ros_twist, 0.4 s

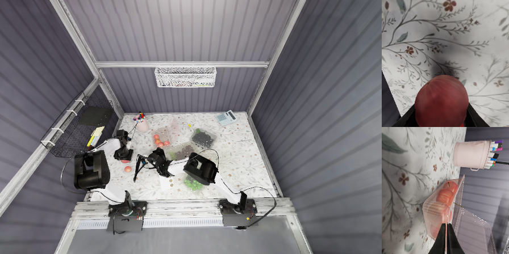R 352 176 60, 90 27 -34, 32 12 94, 4. L 291 392 47, 7 24 -97, -1 -97 -24, 52. Camera -129 -41 889, 63 -1 -78, -2 -100 0

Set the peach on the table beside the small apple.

right_twist: {linear: {x: 0.000, y: 0.000, z: 0.000}, angular: {x: 0.00, y: 0.00, z: 0.00}}
right_gripper: {position: 0.000}
left_twist: {linear: {x: 0.000, y: 0.000, z: -0.002}, angular: {x: 0.01, y: 0.00, z: -0.01}}
left_gripper: {position: 0.051}
